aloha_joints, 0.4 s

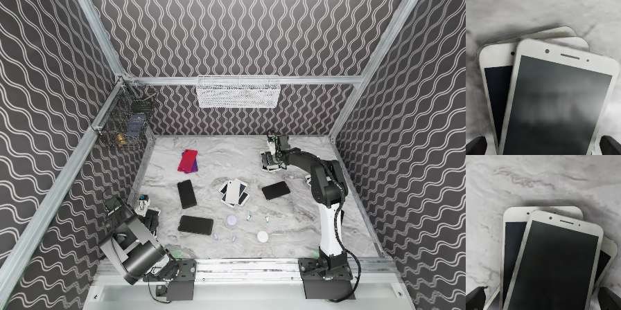R joints 16 129 93 -20 -1 -1, 536 -158 37, 54 16 -83, 28 -96 0, 90. L joints 45 78 34 -36 13 47, 182 445 31, 26 0 -96, -2 -100 0, 90. Camera -116 61 900, 62 -1 -78, -1 -100 0
[0.786, 1.354, 0.599, -0.631, 0.219, 0.820, 1.00, 0.282, 2.245, 1.630, -0.354, -0.011, -0.016, 1.00]

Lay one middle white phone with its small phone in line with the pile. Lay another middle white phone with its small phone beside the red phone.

[0.783, 1.376, 0.600, -0.622, 0.216, 0.812, 1.00, 0.279, 2.266, 1.634, -0.346, -0.013, -0.018, 1.00]
